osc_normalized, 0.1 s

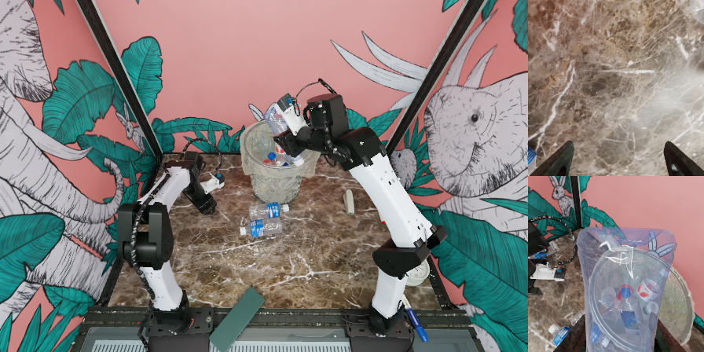R 404 -3 440, 70 53 -48, 66 -73 16, 49. L 369 275 115, 12 -10 -99, -70 -71 -1, 76. Camera -118 50 884, 64 0 -77, 1 -100 1

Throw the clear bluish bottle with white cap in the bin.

[0.098, -0.039, 0.045, 0.085, -0.091, -0.044, 0.34, -0.078, -0.145, 0.007, -0.004, 0.001, -0.170, -0.45]
